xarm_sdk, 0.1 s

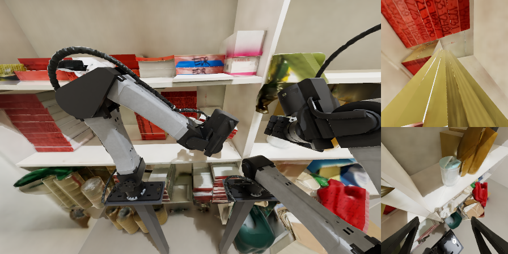R 62 -330 232, 68 -51 -52, -62 -78 -5, 93. L 190 -87 210, 98 -16 -12, 8 -27 96, 47. Camera -242 12 443, 86 -1 -50, -2 -100 -2
right.set_servo_cartesian([61.5, -330.2, 231.7, -174.8, -58.8, -43.0])
right.set_gripper_position(850)
left.set_servo_cartesian([190.0, -86.6, 209.5, 97.2, -14.4, 79.0])
left.set_gripper_position(425)

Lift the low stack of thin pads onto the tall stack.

right.set_servo_cartesian([61.7, -330.2, 231.5, -174.9, -58.7, -42.9])
left.set_servo_cartesian([205.5, -89.3, 244.3, 93.0, -4.6, 85.2])
left.set_gripper_position(45)
